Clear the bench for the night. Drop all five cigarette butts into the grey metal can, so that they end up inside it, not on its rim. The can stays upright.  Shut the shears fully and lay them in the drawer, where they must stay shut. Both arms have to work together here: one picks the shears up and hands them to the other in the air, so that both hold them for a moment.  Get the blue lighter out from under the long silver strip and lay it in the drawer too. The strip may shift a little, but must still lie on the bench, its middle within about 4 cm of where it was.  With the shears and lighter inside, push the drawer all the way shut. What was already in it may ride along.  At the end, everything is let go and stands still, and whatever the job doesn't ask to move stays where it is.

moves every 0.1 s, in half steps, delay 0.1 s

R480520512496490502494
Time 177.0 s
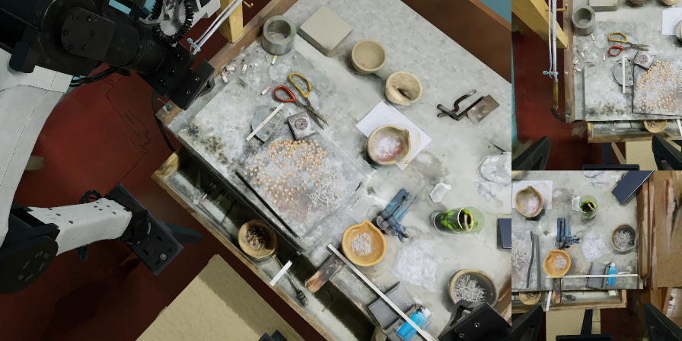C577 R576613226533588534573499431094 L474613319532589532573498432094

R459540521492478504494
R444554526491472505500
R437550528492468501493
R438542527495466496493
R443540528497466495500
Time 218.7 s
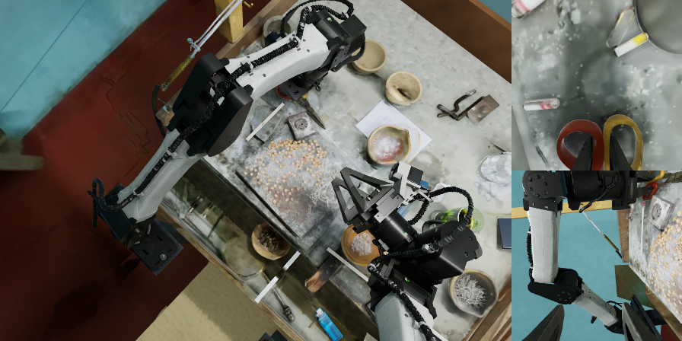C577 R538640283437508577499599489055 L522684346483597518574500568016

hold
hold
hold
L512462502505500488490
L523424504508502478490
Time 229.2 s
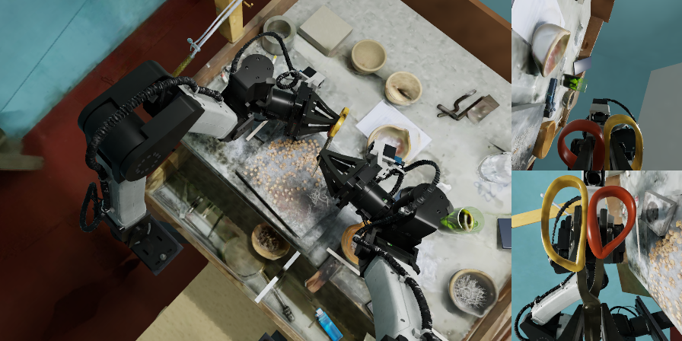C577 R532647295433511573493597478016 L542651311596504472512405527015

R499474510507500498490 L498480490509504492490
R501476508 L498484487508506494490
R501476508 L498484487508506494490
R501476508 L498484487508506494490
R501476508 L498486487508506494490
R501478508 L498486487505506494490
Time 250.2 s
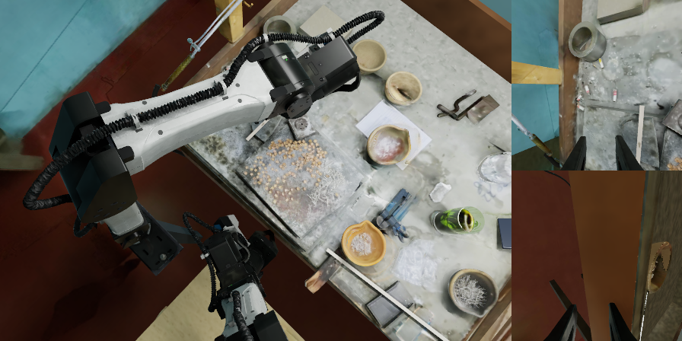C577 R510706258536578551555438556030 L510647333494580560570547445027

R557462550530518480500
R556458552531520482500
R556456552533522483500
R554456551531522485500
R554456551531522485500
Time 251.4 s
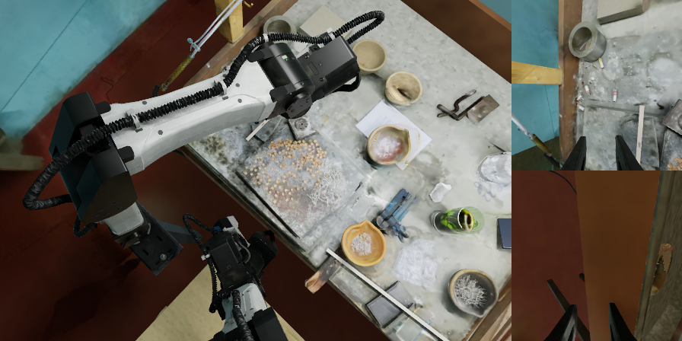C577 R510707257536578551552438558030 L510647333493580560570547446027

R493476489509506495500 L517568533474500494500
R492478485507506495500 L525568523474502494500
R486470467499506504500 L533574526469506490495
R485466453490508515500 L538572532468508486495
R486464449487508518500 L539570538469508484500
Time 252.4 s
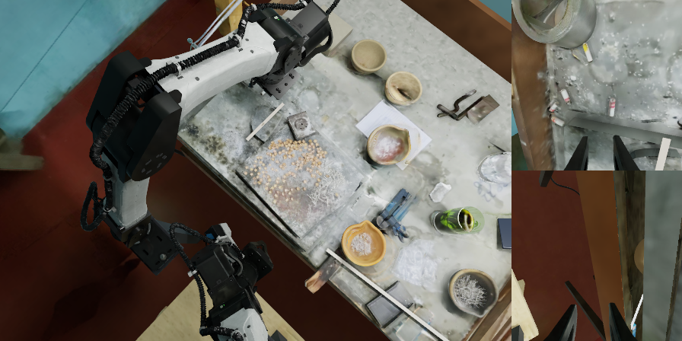C577 R504695250527583549565447554031 L506668344493595531575525439023

R504490451479510516500 L526542501476510491500
R502482460485510518500 L520544501475508492500
R501480467487510518500 L517544501477506493500
R502484473488510514500 L515540497478506495500
R502488473487508512500 L515536494480508493500
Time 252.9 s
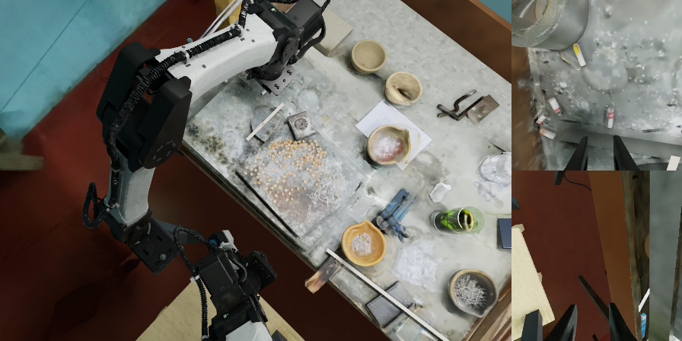C577 R504693245522588542571456555031 L506673346496597523575518437023

R501486474490508512500 L517534496481508495500
R498482480491508514500 L515534497481508495500
R497480485494508513500 L515534497483506496500
R499484486493508512500 L515532494483506496500
R498486490494506510500 L516526493485506496500
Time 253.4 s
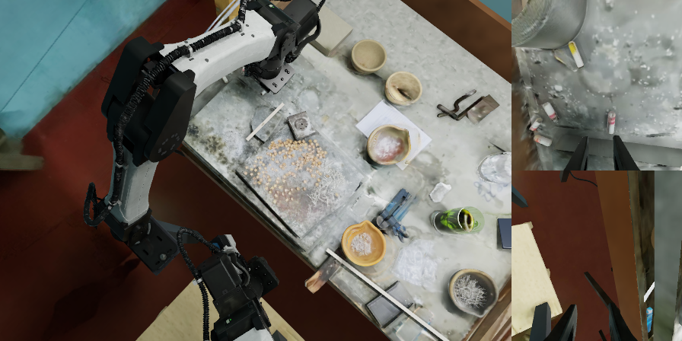C577 R504691242520591537574461555031 L505676347497598517576514436023

R497486495497506510500 L516524493487506497500
R496486499498504509500 L516520493488506495500
R496486499499504507500 L517520496490506497500
R497486500499504507500 L515522494490506497500
R497486500499504507500 L517522496490506497500
R496486502499504507500 L515522494490506497500
R496486502499504507500 L515522494490506497500
R496486502499504507500 L515522494490506497500
R496486502499504507500 L515522494490506497500
R496486502499504507500 L515522494490506497500
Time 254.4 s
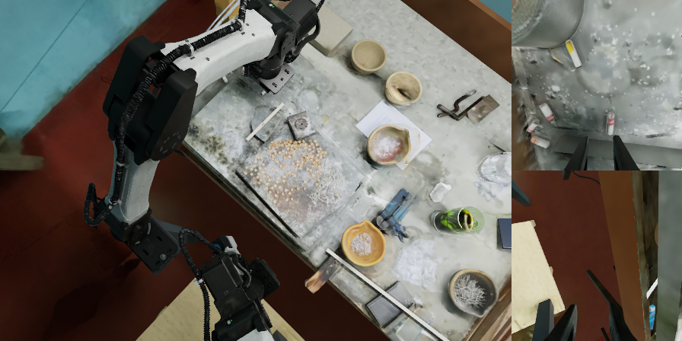C577 R504691240519592535575463555031 L506677347498599516575512435023

R496488502499504507500 L512518495491506498500
R496492502 L508510496494504498500
L506502500
L503498500
hold
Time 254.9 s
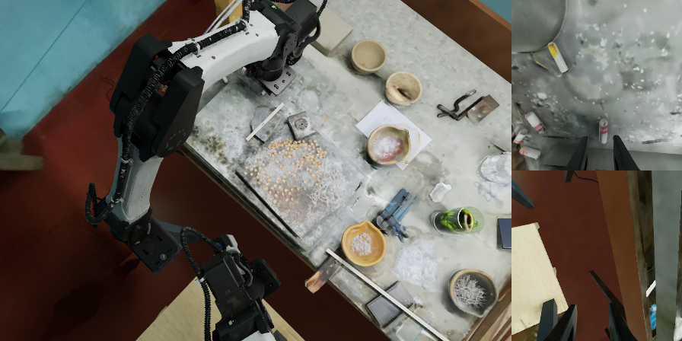C577 R504690240517592535577466554031 L507679346499599512574509433023

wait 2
L501504498
L501510496497502503500
L502516494
L501520493
L501522493496500505500
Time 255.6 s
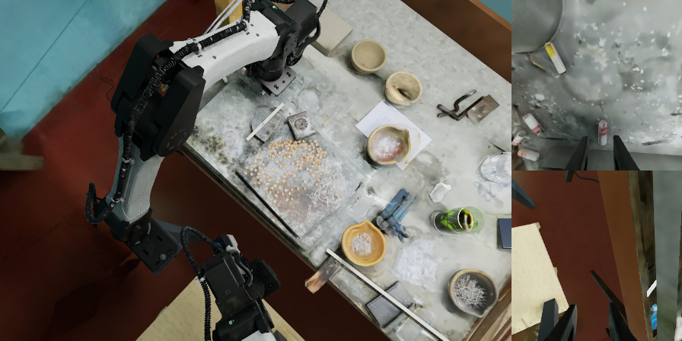C577 R504690240517592534577466554031 L507680346499599511574508433023

L501520493
L501524493496500505500
L501524493496500505500
L501520493
L501520493496502505500
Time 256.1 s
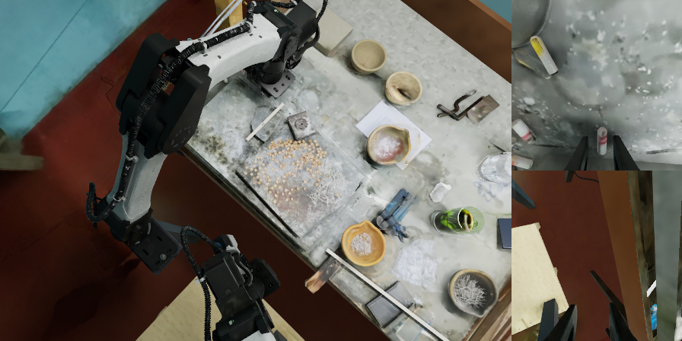C577 R504690240517592534577466554031 L507683345497600509574508433023

L501520493
L499524492496500505500
L500500500500500500500
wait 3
L500500500500500500495
L500500500500500500495
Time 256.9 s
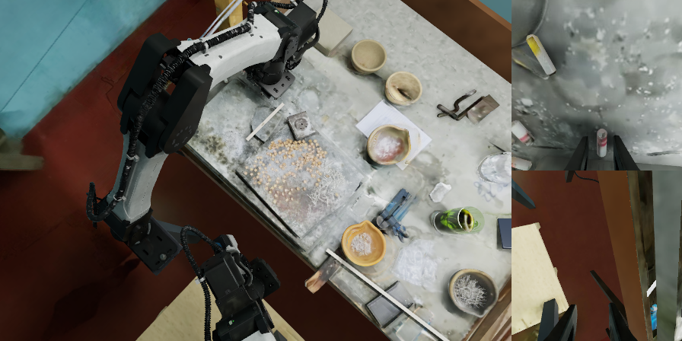C577 R504690240517592534577466554031 L507684345496600509574508433022

L500500500500500500493
L500500500500500500493
L500500500500500500493
L500500500500500500495
L500500500500500500495
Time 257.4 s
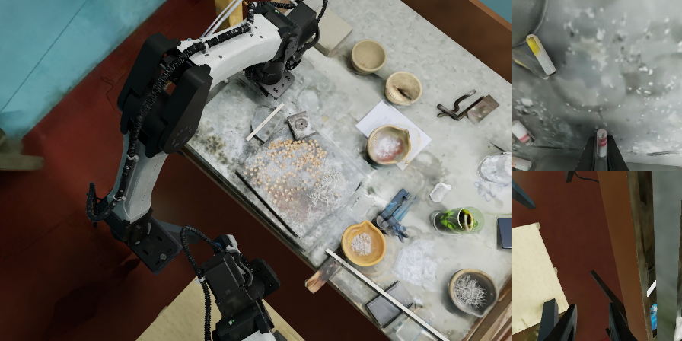C577 R504690240517592534577466554031 L507684345496600509574508433009

L500500500500500500495
L500500500500500500495
L500502500500500500495
L500500500500500500506
hold
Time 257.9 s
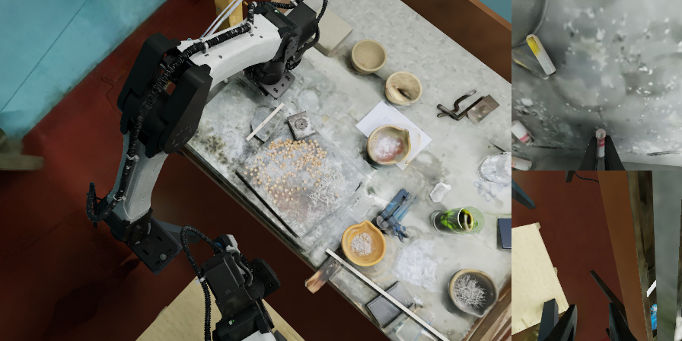C577 R504690240517592534577466554031 L507684345496600509574508433007

L507468514511500496500
L515434526521500491500
L521416546535502496500
L528400563547502497500
L528396576554502504500
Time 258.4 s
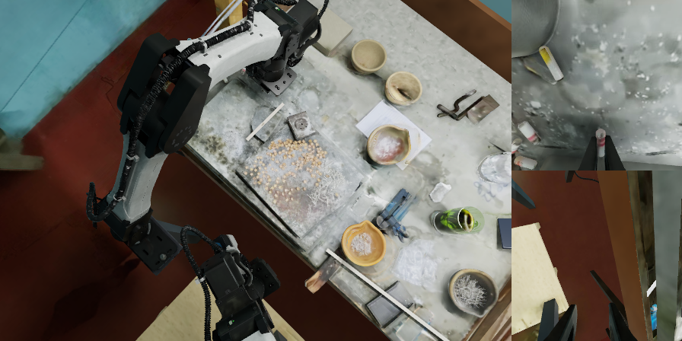C577 R504690241517592534577466554031 L508681348497599513574511433008

L528402578558502509500
L530412580559502513500
L527428580558502518500
L523444585555498518500
L519462584551496517500
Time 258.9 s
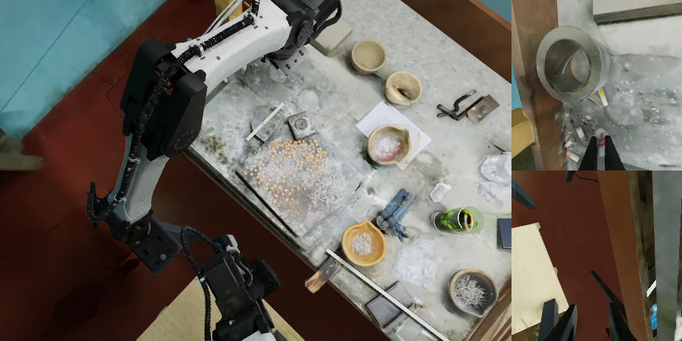C577 R504690241517592534577466554031 L512667361493592540571533438008

L516474574544496513500
L514476564539496512500
L515474557535496508500
L516474553533496504500
L514478546529496503500
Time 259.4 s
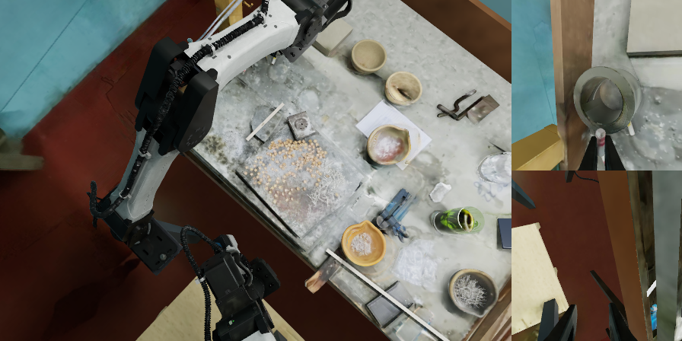C577 R504690241517592534577466554031 L513665372484582555568549446008

L512480539526496503500
L512480539524494502500
L510480537524494502500
L509480536523494501500
L509480533521496500500
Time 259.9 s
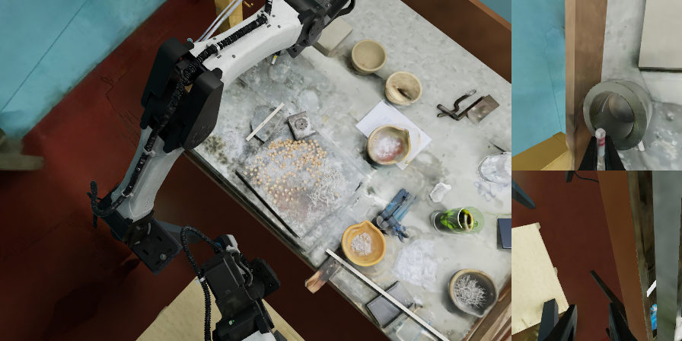C577 R504690241517592534577466554031 L513665375482578560568554450008

L508480531521496500500
L512480526518496500500
L509482523518496500500
L509484521517496499500
L507486516516496500500
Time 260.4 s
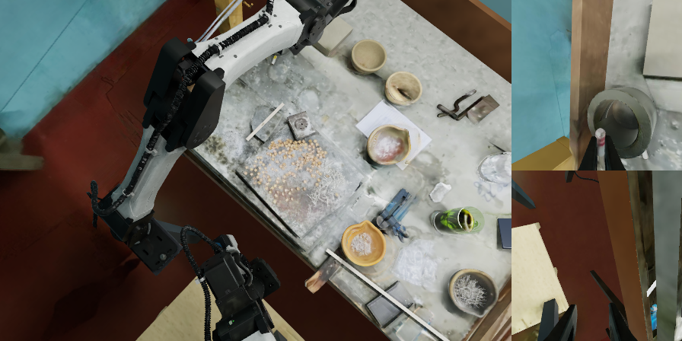C577 R504690241517592534577466554031 L514664377482576562567556451008

L507488516514496499500
L508488515514496499500
L508488515514496499500
L508488515514496499500
L508488515514496499500
L508488515514496499500
L507490514511498499500
L502492510508498499500
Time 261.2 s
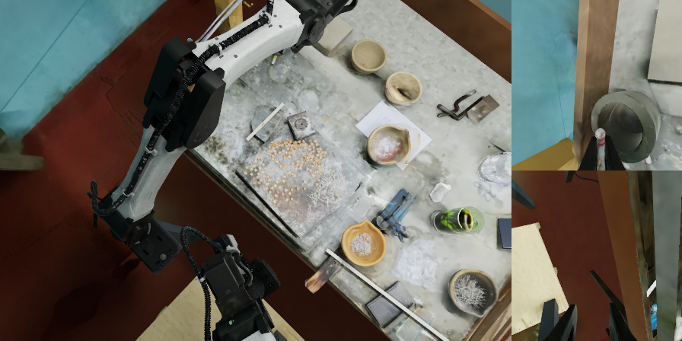C577 R504690241517592534577466554031 L514663379481574564568557454008

L503496505
hold
hold
hold
hold
